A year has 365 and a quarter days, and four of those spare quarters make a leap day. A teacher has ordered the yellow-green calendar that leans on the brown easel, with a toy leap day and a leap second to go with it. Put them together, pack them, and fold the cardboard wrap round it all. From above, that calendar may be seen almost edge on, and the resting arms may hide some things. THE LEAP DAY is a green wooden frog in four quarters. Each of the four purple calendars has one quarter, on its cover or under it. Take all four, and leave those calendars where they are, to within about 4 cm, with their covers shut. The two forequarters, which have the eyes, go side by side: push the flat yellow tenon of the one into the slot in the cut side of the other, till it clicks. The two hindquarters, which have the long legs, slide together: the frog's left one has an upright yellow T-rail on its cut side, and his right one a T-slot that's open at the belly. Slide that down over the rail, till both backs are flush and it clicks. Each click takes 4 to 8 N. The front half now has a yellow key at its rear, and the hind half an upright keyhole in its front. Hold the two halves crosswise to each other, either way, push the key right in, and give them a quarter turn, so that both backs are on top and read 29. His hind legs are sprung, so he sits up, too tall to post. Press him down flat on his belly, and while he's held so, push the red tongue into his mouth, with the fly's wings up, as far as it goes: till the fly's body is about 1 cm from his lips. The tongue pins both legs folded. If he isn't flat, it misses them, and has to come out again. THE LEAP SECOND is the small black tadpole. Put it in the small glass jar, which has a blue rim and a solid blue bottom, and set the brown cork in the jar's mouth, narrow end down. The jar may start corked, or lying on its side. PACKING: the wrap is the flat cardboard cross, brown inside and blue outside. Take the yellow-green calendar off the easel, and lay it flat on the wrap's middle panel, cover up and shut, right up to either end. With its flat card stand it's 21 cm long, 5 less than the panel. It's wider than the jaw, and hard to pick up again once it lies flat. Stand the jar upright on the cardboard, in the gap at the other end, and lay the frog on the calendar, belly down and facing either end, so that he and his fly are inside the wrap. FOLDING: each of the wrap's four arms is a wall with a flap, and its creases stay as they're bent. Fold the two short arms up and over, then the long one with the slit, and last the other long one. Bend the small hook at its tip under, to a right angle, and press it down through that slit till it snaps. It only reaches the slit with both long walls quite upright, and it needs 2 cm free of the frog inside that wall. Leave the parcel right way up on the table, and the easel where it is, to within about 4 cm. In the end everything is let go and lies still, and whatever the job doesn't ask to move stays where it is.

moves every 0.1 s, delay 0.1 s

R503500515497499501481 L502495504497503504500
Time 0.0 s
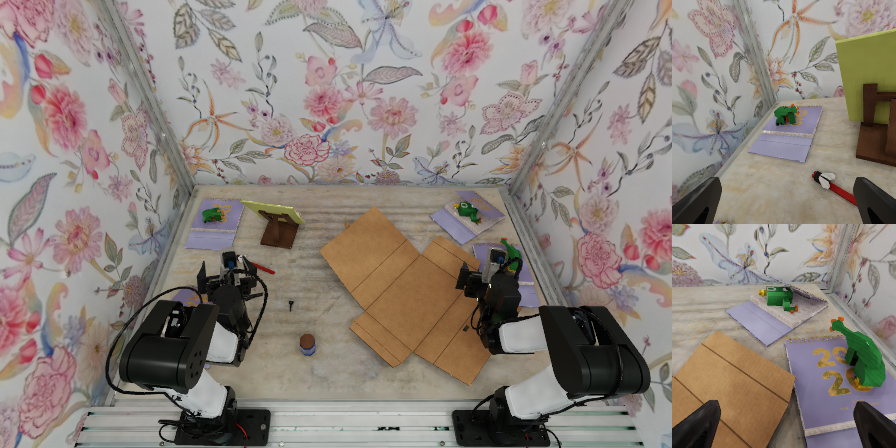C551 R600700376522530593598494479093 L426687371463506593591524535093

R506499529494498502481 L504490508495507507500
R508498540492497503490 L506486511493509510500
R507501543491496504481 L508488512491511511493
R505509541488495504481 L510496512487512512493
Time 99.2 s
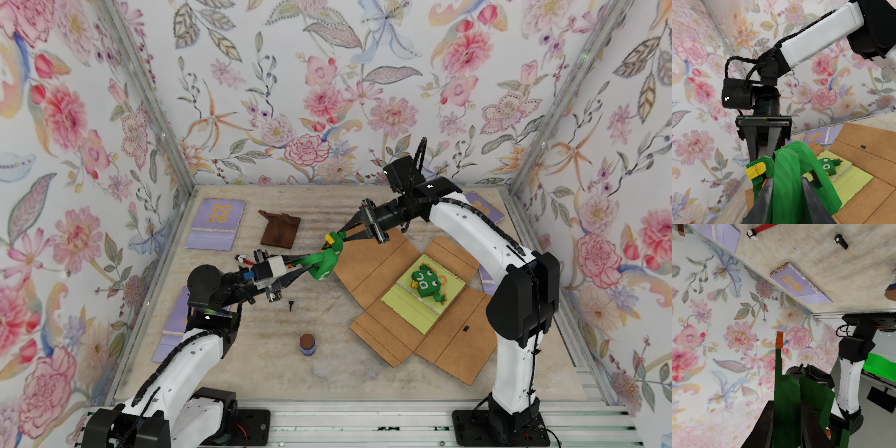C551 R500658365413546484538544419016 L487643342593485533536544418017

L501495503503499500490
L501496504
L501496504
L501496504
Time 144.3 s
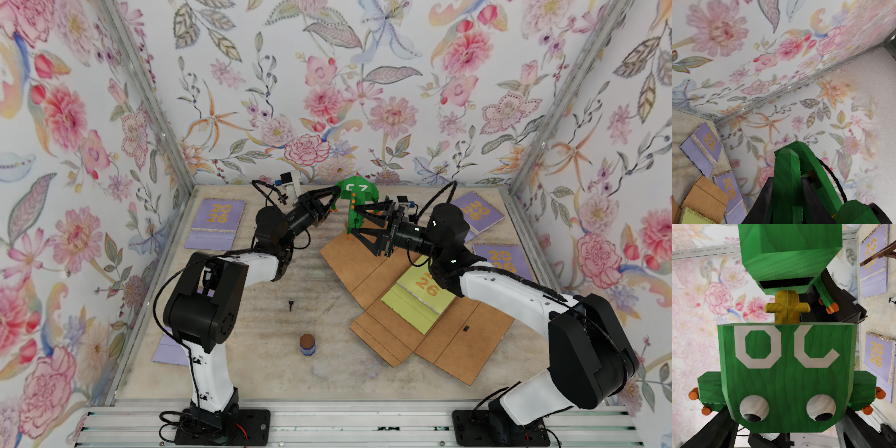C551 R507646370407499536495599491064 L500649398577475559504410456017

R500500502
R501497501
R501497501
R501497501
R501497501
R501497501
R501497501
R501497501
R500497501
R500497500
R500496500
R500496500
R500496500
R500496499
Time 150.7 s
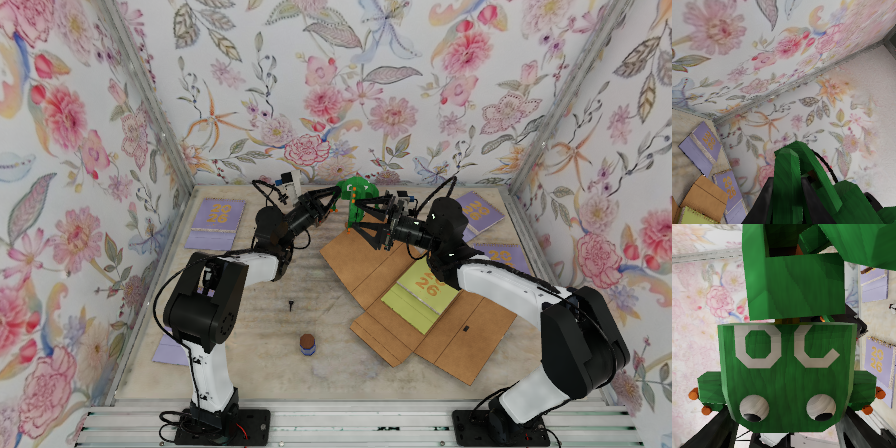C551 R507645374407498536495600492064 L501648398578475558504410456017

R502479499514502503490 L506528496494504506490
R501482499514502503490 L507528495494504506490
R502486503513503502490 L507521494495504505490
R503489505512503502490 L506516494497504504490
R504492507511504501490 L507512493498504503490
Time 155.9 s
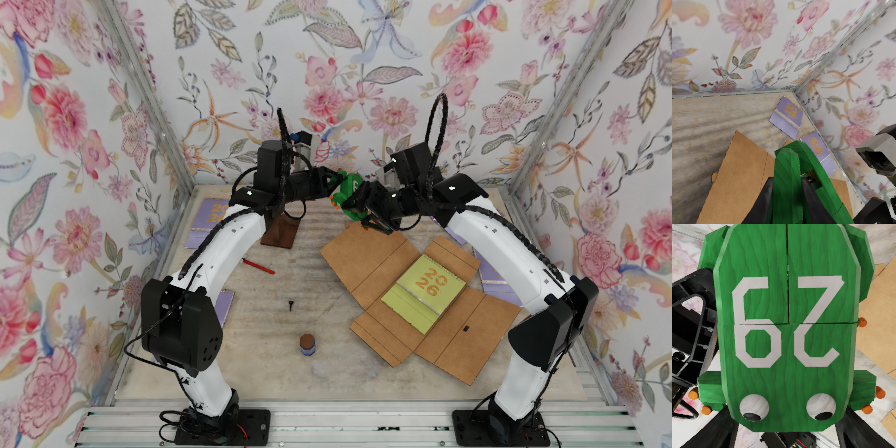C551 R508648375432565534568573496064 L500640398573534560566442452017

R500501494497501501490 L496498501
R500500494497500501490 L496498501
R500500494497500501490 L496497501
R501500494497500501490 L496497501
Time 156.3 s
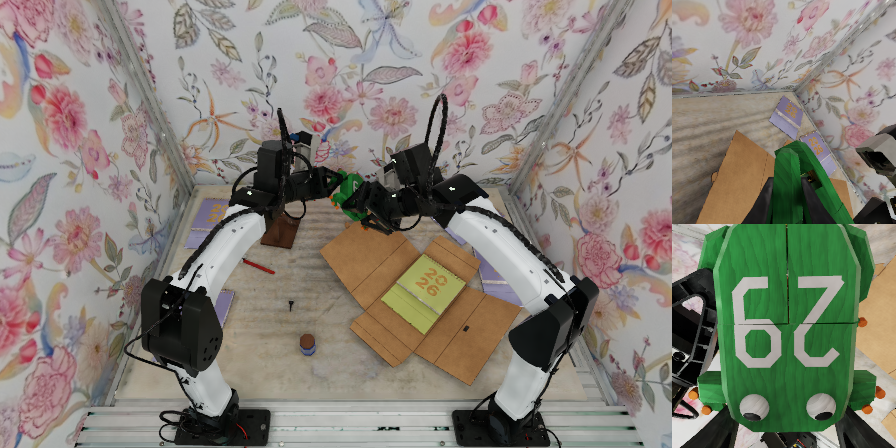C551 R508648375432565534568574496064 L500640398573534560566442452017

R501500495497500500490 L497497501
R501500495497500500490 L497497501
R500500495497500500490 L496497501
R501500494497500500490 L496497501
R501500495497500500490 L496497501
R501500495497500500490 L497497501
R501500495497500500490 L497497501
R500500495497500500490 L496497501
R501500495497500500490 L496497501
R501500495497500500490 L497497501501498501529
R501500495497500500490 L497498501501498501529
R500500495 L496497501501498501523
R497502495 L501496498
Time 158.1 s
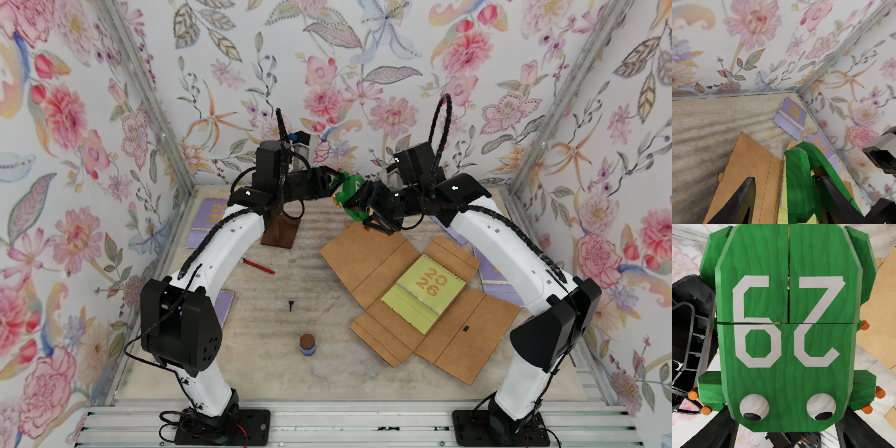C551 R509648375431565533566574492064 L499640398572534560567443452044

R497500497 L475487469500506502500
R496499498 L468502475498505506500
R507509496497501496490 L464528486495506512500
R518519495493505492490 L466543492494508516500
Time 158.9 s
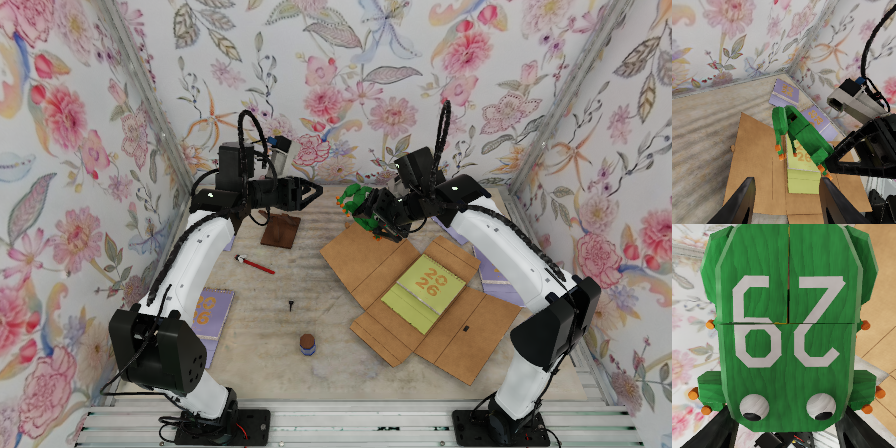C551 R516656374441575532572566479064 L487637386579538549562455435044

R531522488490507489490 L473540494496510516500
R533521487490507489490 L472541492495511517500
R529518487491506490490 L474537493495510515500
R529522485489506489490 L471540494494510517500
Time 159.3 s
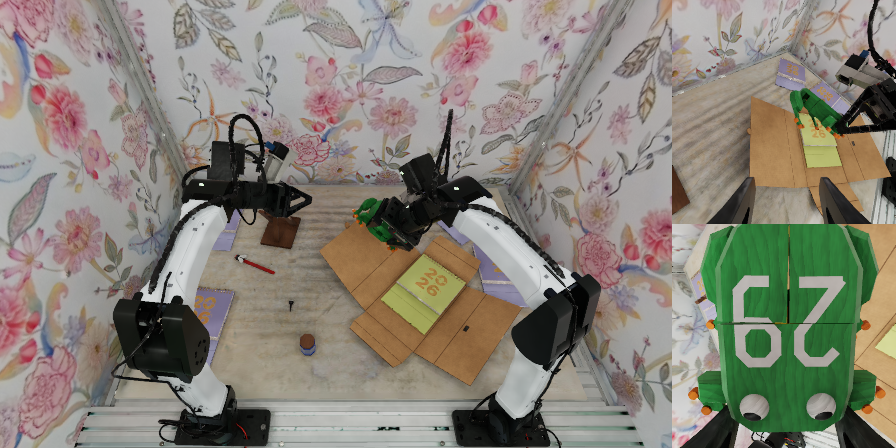C551 R525665373453584528576554465064 L481643385578547541559466427044

R528524484488506488490 L469544492494511519500
R524523485489505490490 L472541493494509517500
R527528484487506488490 L469543491493510518500
R529533484486506487490 L468544490493511520500
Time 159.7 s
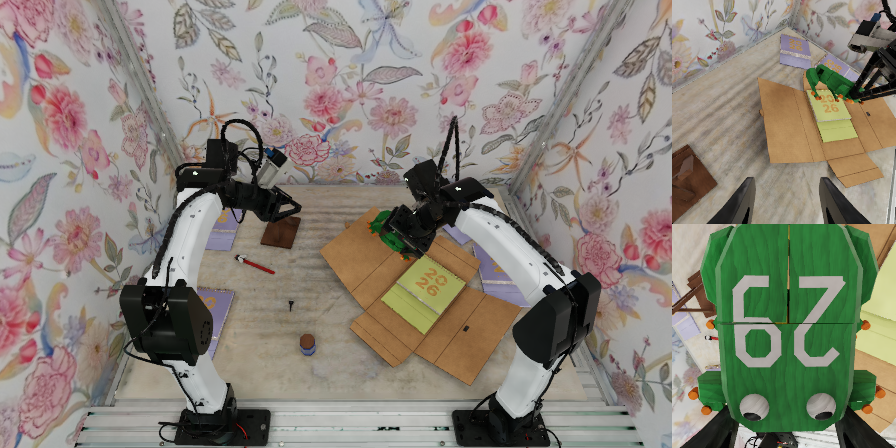C551 R533671371463590523578543454064 L475649385575557534555476420044

R525529485487505488490 L470539492493509518500
R528533484485506487490 L468542490493510519500
R531534483484506486490 L466544489493512520500
R526528483486505488490 L470537490492509517500
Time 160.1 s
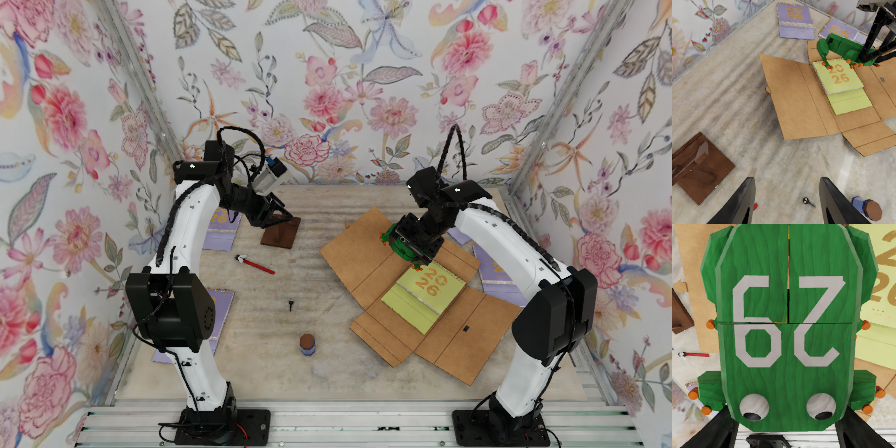C551 R541678369473595516577531444064 L469656385569566528548487413044

R529530482485505487490 L468540490492510518500
R531531480484506486490 L466541489492512520500
R526527481486505488490 L470536490491510517500
R529530480484506487490 L467538492492510518500
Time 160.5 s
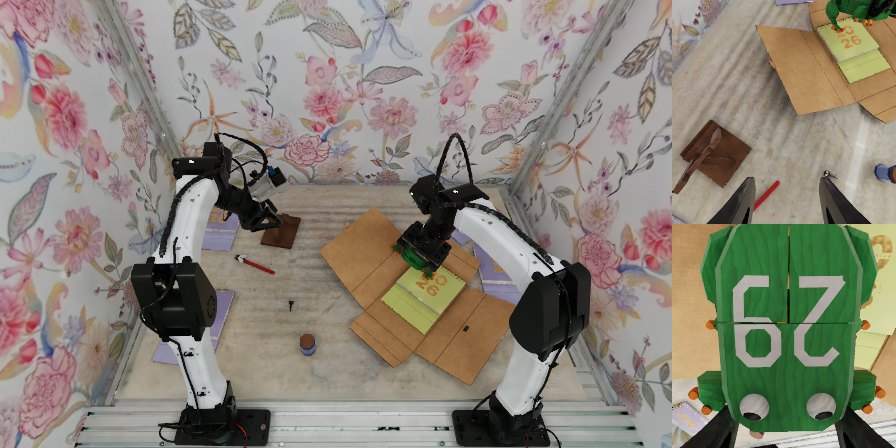C551 R548686367483598508575518436064 L463663386562575523538497408044

R531531478483506486490 L465540492493511519500
R527525480485505488490 L469534491492509516500
R516529481488502491490 L466536493492510518500
R504531483492499495490 L464539495493511520500
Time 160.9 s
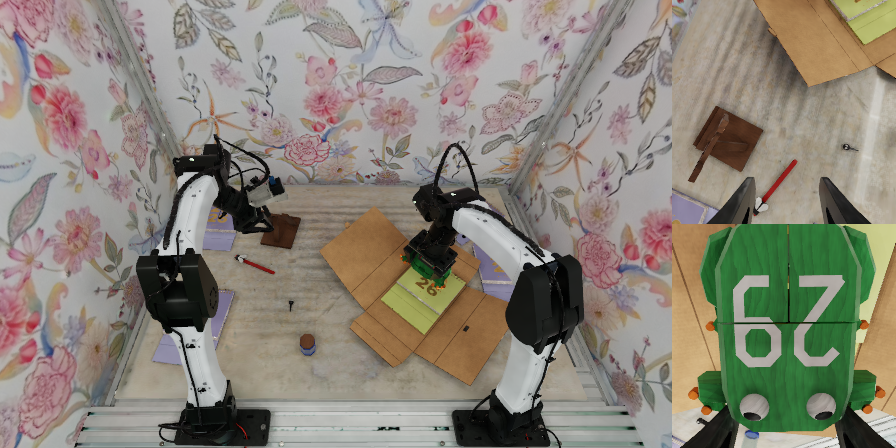C551 R555693365492600499571505430064 L458670387553582520528505404044

R500525485494498497490 L460543494493513523500
R499515489496498498490 L457546492491515524500
R498506492497498498490 L456546492490516525500
R499504491497497498490 L456545490489516525500
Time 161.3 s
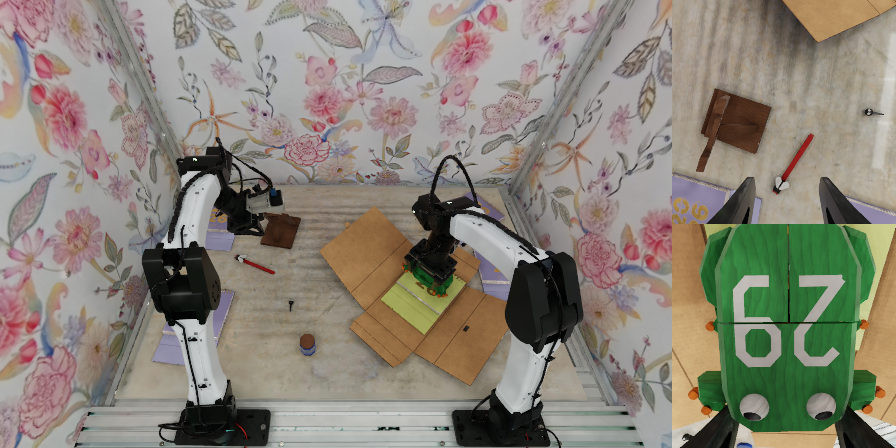C551 R557699364493600497570502428064 L451678390540590517513513402044

R500504488495497497490 L456547489489516525500
R501504486494497497490 L457547491490516525500
R501504486494497497490 L457548494491517525500
R501503486494497497490 L459551495490517525500
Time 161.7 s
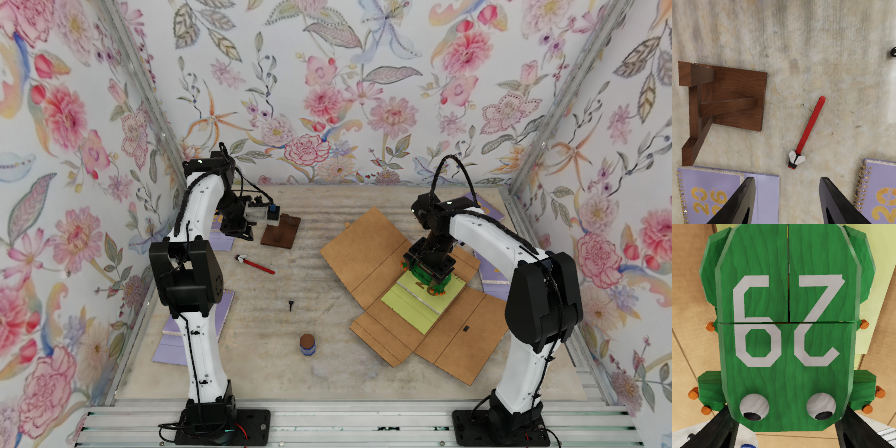C551 R556700365493600498570504429064 L442687392522597513493515401044

R501504486494497497490 L461551497490517525500
R501503486494497497490 L464548498490516524500
R501504486494497497490 L470539496490513520500
R501504486494497497490 L475535492490507515500
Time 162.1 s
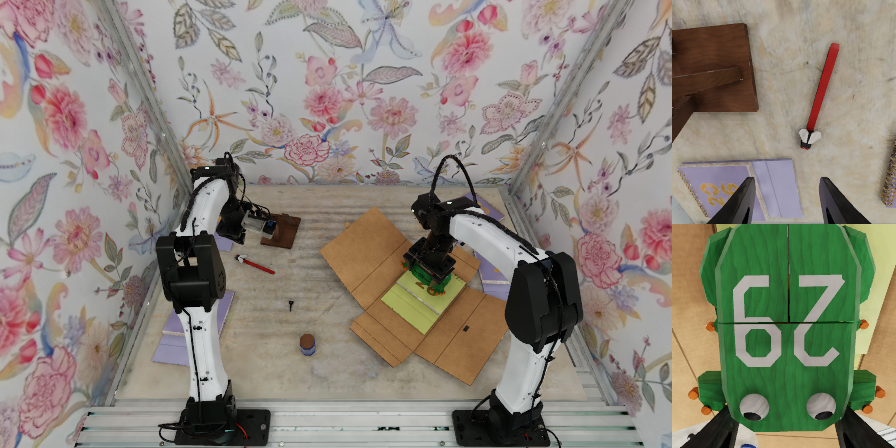C551 R556700365493600498570504429064 L434698397504599513475514404044

R501504486494497497490 L477533487490503511500
R501504486494497497490 L478533484489500508500
R501504486494497497490 L480532483489499507500
R502503487494498497490 L482529484489498506500
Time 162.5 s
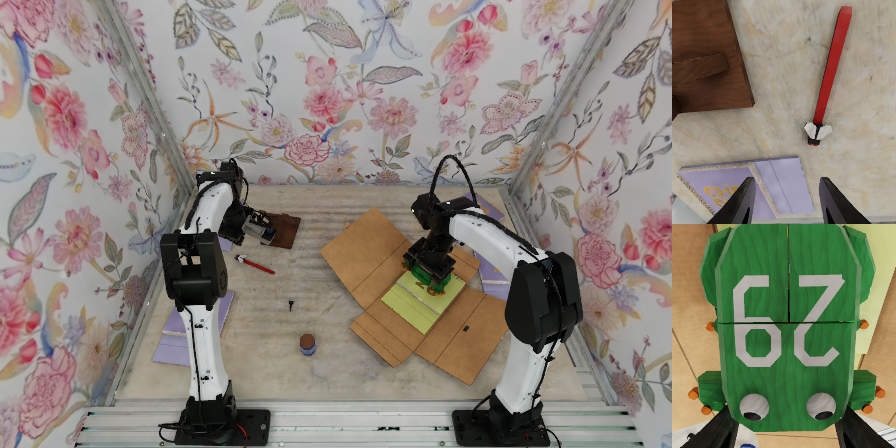C551 R556700364493600498570504429064 L432703399498599514468513406044

R503503489495498497490 L481529482488497506500
R503503492496499498490 L481529481488497505500
R503502495 L481530480488497505500
R503502495 L481530479487496505500
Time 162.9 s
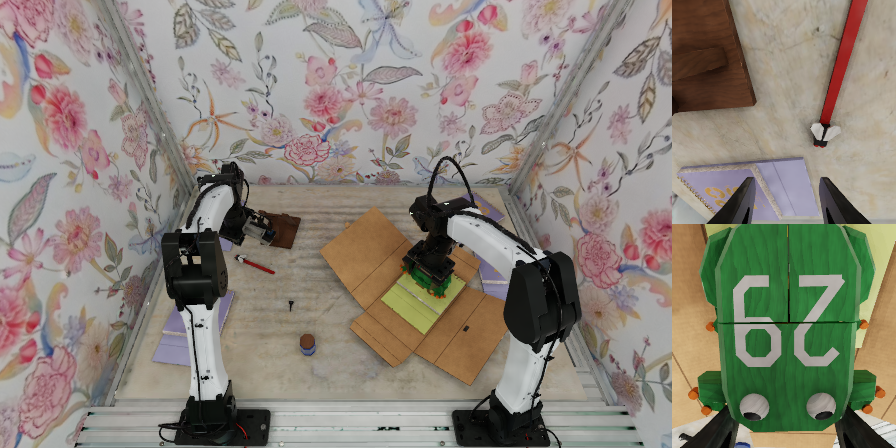C551 R556700362494600495571501429064 L431705400496599516467514406044

R502502496 L482526479487497505500
R502502496 L483524479487497505500
R502501496 L484522478487497504500
R502501496 L484521477487497504500
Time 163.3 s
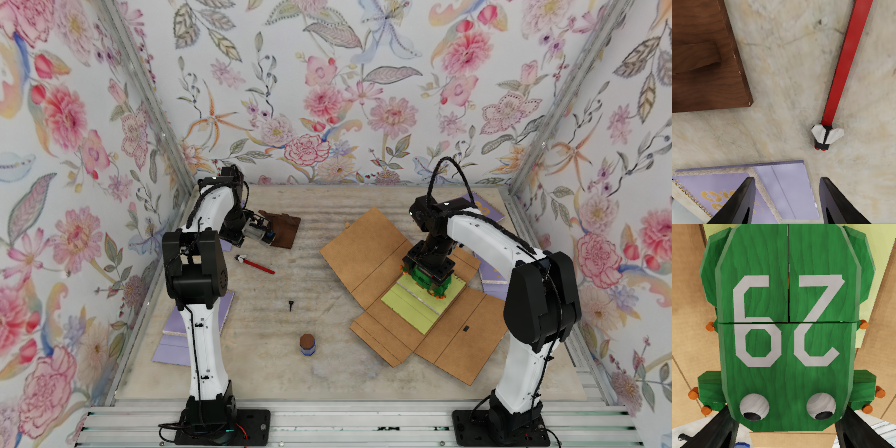C551 R556700362494600495571501429064 L430707400496599516467514406044

R502501496 L484521477487497504500
R502501496 L484521477487497504500
R502501496 L485521477487497504500
R502501497 L485521476487497504500
R502501498 L485521476487497504500
R501501499 L485521476487497504500
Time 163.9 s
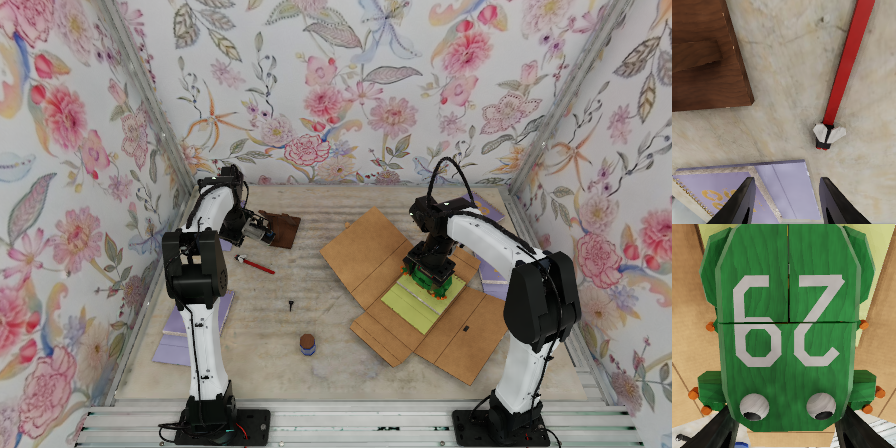C551 R556700362495600494571499429064 L430707401495599516467514406044

L485520477487497504500
L485519477487497504500
L485519477487497504500
L485519477487497504500
L485519477487497504500
L485519477487497504500
L487517477488497503500
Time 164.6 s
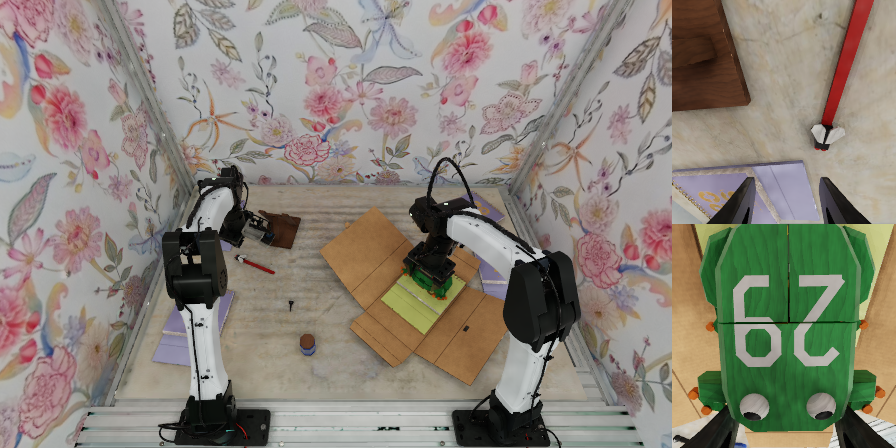C551 R556700361495600493571499430064 L429708400494599515468512406044

L492512480490498502500
L497506485493499501500
L500502490495499501500
L500502491495499500500
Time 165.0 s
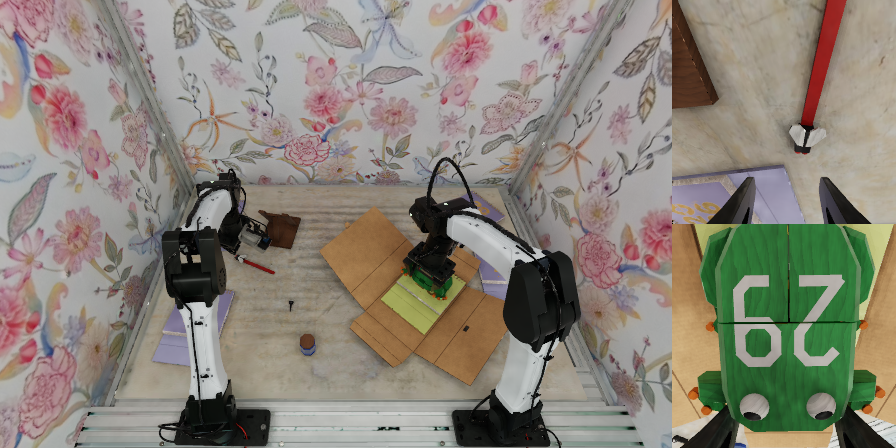C551 R556700361495600493571499430064 L426712397492599509470506405044

L501502491496500500500
L501502492496500500500
L501501493497500500500
L501501493497499500500
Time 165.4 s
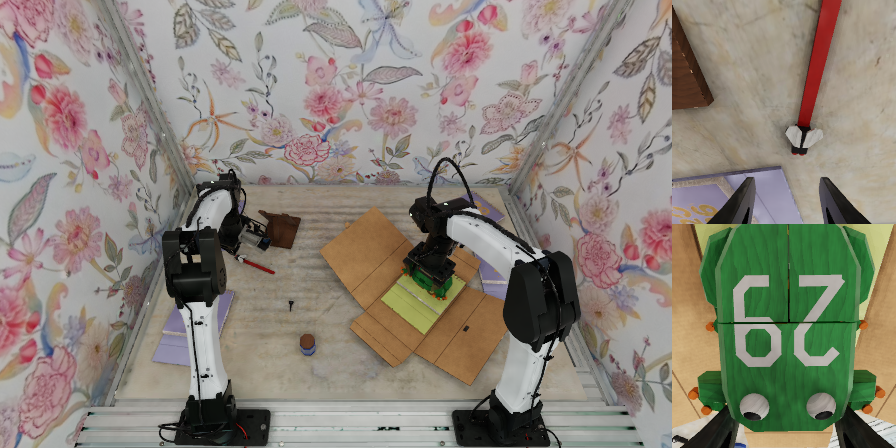C551 R556700361495600493571498430064 L426712396492599508470505405044

R501504500 L497510493497499500500
R501508499502499500490 L493520492496498500500
R501513499 L492528493496499501500
R501514500503499501490 L492531496
R499506505504499501490 L496522498
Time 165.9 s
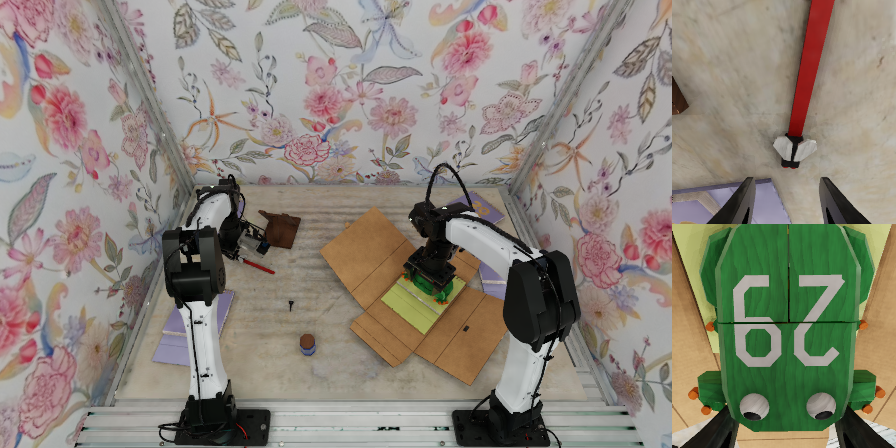C551 R557704359496599490572496430064 L424717395491600505471502404044

R498501507505500502490 L498511500
R498499507505500502490 L499503501
R498499507505500502490
R498499506504500502521
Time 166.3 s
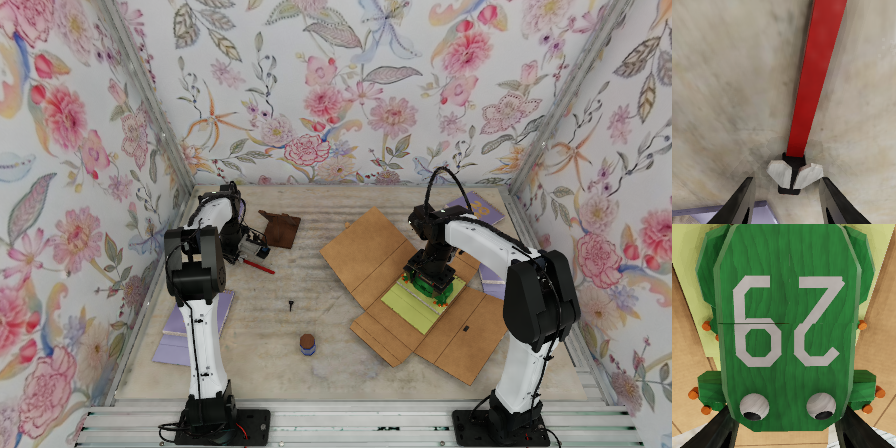C551 R557705359497599490572495431064 L424721395491599505471502404044

R498498506504500502521 L500501498
R498498506504500502519 L500501497
R499498504503500501500 L500501497
R499498503503500501500 L500501497
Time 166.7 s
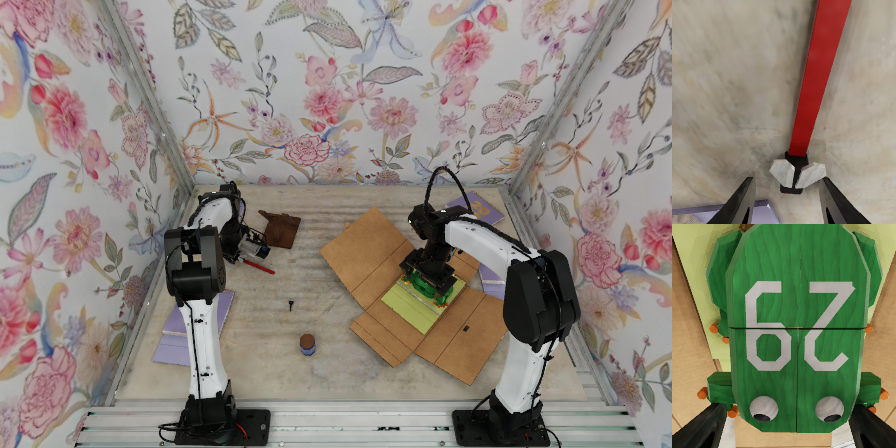C551 R557705360496600492572497431084 L424721395491599505471502404044

R499498503 L500501497
R499483503503500502500 L500501497
R500468504504499502500 L500501497
R500459504504499502500 L500501497
R500457506507497508500 L500501497
R501460503508495512500 L500500497
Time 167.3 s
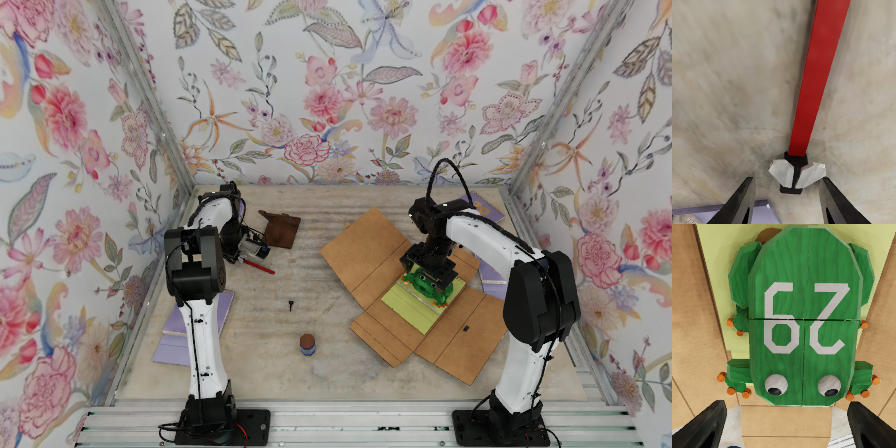C551 R556700362496600494573499432084 L423721395491599505471502404044

R503471502509493517500 L500500498
R504480504510492521500 L500500498
R504488506512490523500 L500500498
R501490509514488524500 L500500498
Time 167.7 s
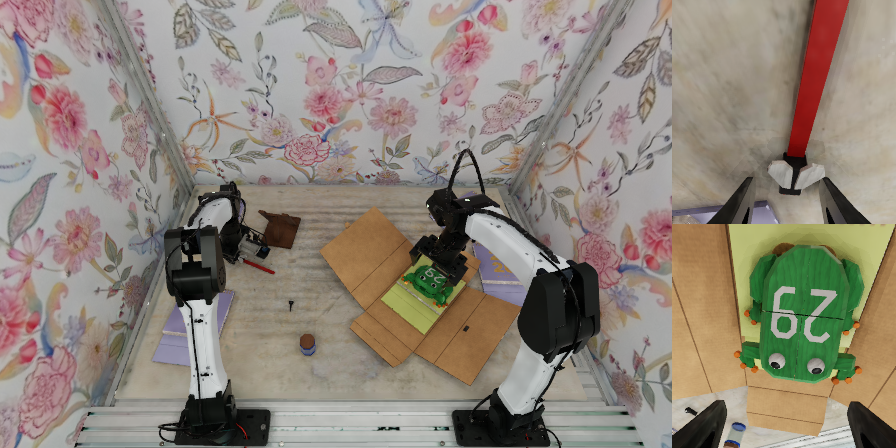C551 R560693362484599500576512436084 L423722395491599505470502404044

R497488514517487526483 L500500498
R495485517519487527483 L500500498
R495485518520487527476
R496485518521487527484
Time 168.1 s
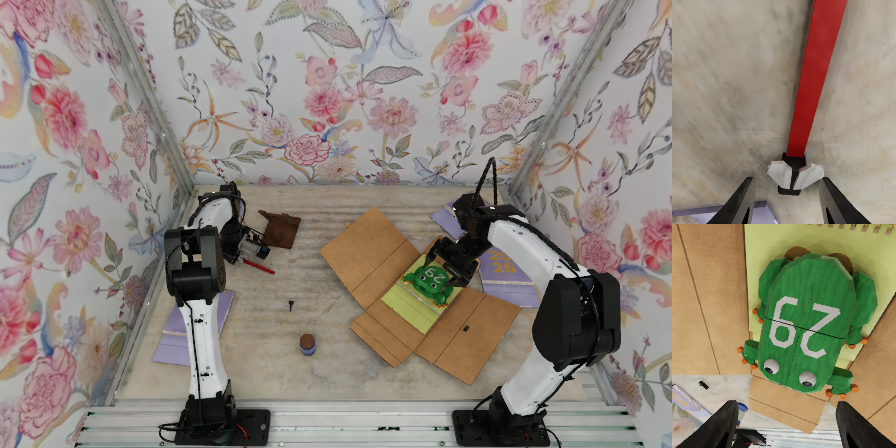C551 R563694363465593505576532443064 L423722395491599504470502404044

R496489517520486527477
R496493517519486527485
R496493517519486527478
R496495517519487527484
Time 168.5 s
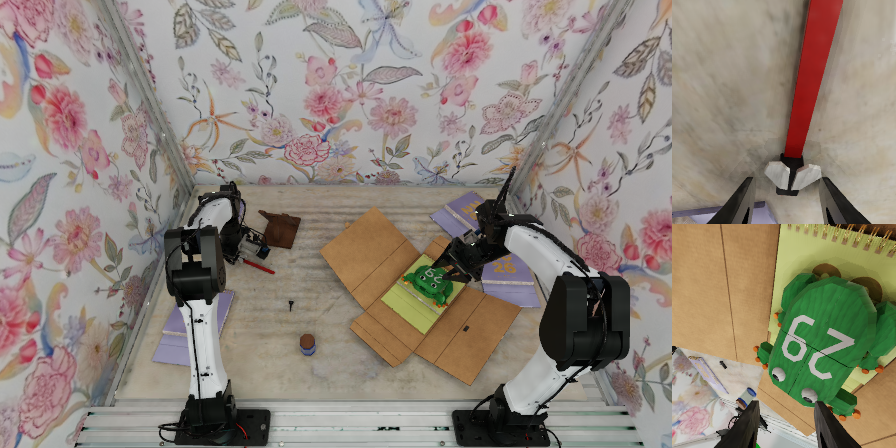C551 R566695367445582512571554455034 L424722394491599504470501404044

R497499515519487528479
R498498514519487528486
R497500512516490523485
R495500510513493517492
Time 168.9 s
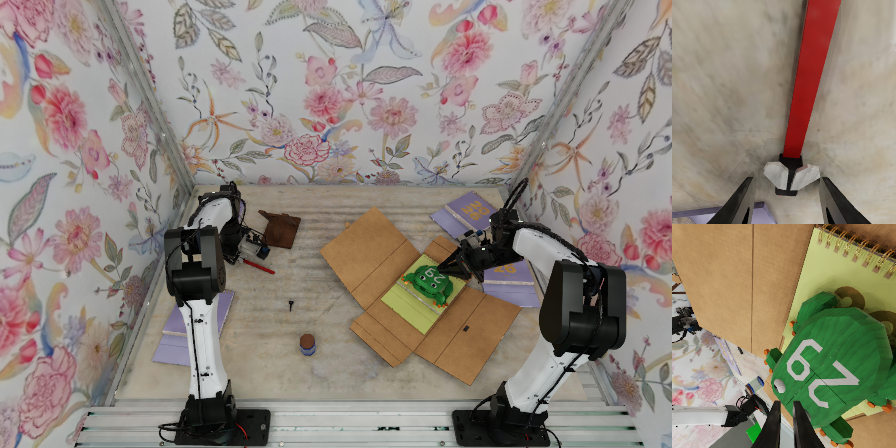C551 R567698370427567514561573468004 L424722394491600504470501404044

R494499507511495512500
R495499506509497510500
R497501505507498509500
R498502505505499508500
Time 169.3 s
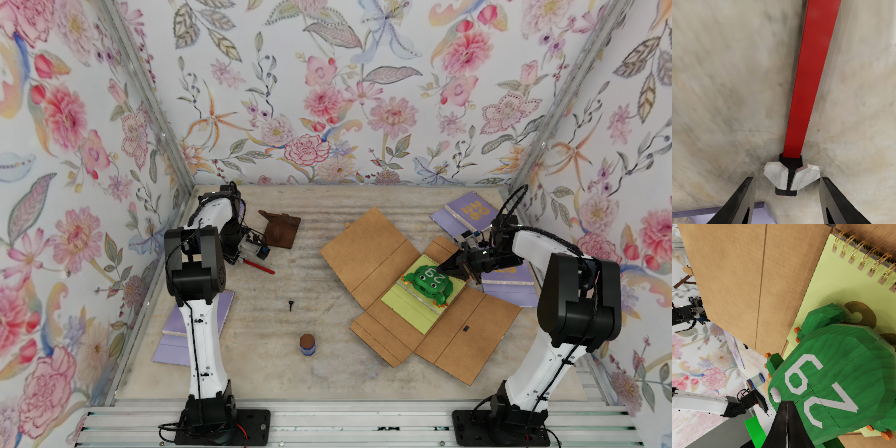C551 R567701371422561515557579475000 L424722394491600504470501404044

R499503505505499508500
R499502505505499508500
R498500504505500508500
R498497503504500507500
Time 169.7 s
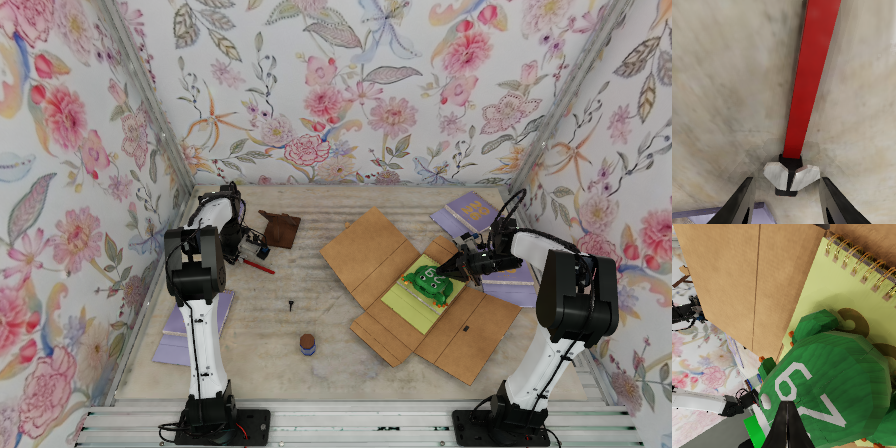C551 R567703372421559514556580477000 L423722394491600504470501404044

R497494503504500507500
R497493504504500507500
R497493504504500507500
R497493504504500506500
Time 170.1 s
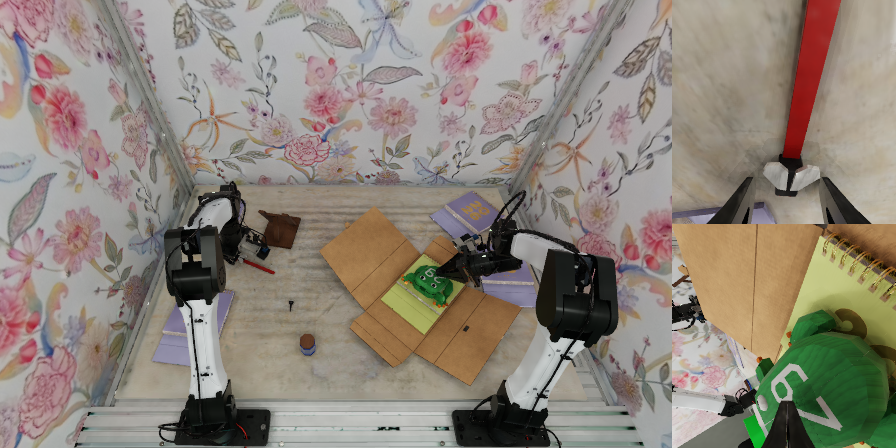C551 R567704372420559514555580477000 L423722394491600504470501404044

R498493504504500506500
R498493504504500506500
R498493504504500506500
R498493504504500506500
R498493504504500506500
R498494503503500506500
R498496502502500504500
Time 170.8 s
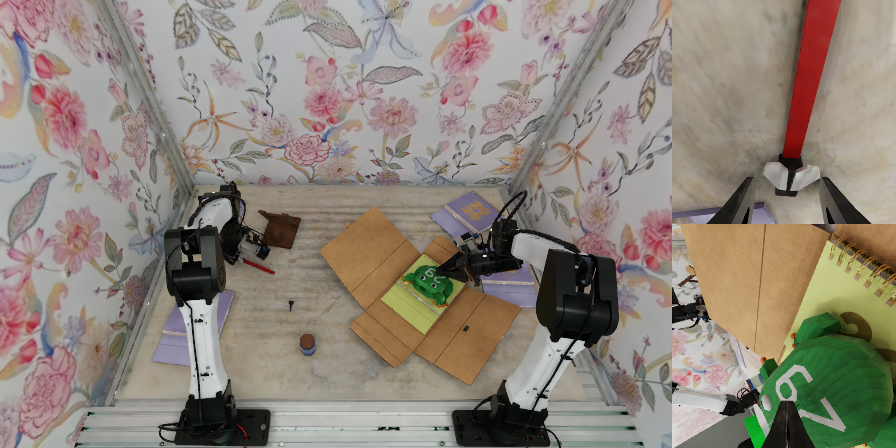C551 R567703372419557516553582479000 L423722394491600504470501404044

R498498501
hold
hold
hold
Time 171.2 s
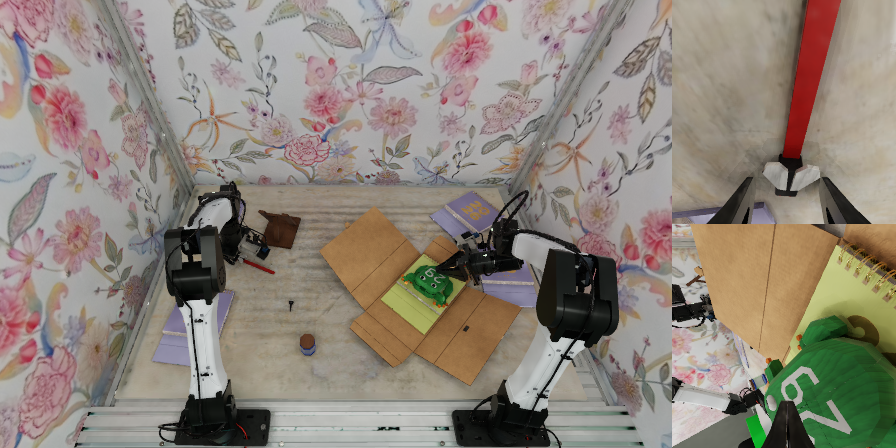C551 R567702373418555517552583480000 L423722394491600504470501404044

L500500500500500500460
L500500500500500500460
L500500500500500500477
L500500501501500500487
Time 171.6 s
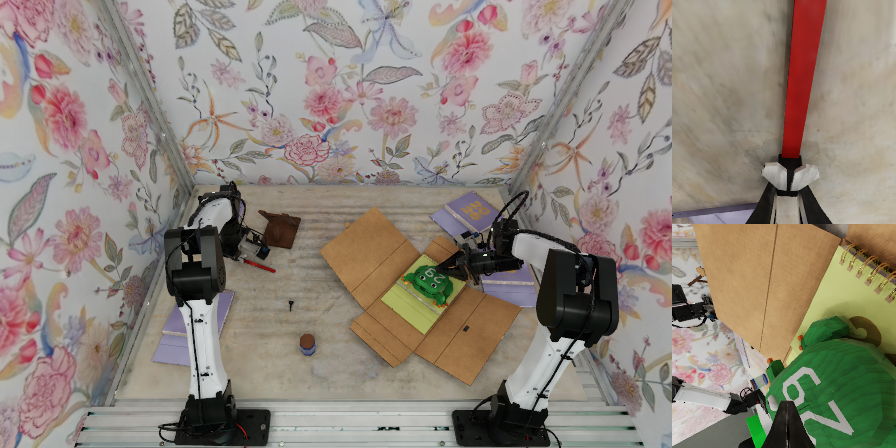C551 R567702373418554517551584480000 L423722394491600504470501404013

L500500501501500500487
L500500501500500500487
hold
hold
hold
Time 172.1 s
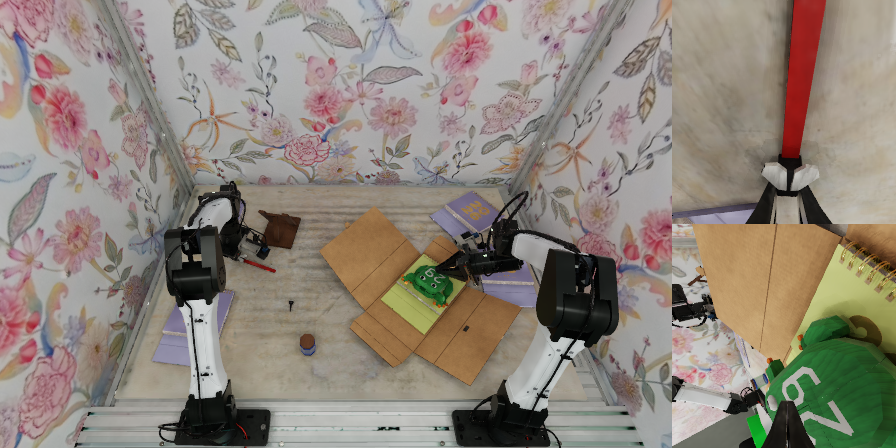C551 R567702373417554517551584480000 L423722394491600504470501404013

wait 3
L509478500502499500490
L517457500504498500490
L529460491504492499490
L538466483504488498490
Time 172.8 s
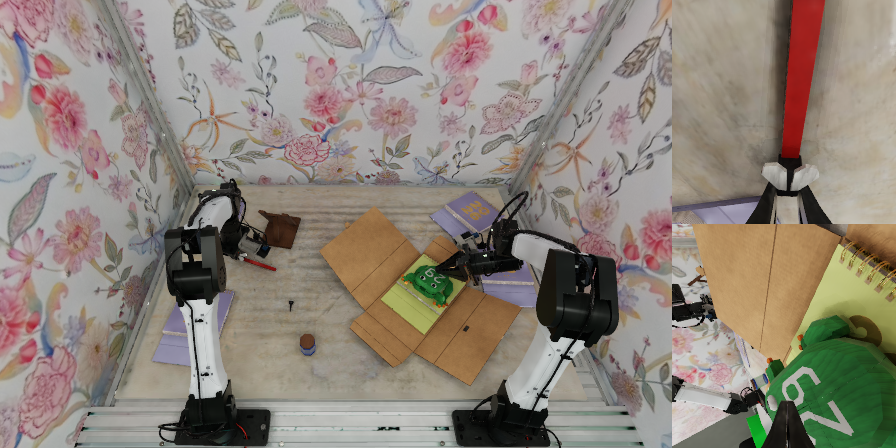C551 R567702373417554517551584480000 L425719394491600503472500404013

L543476475503484497490
L531486479502486497490
L528490478502484497490
L530489476503483497490
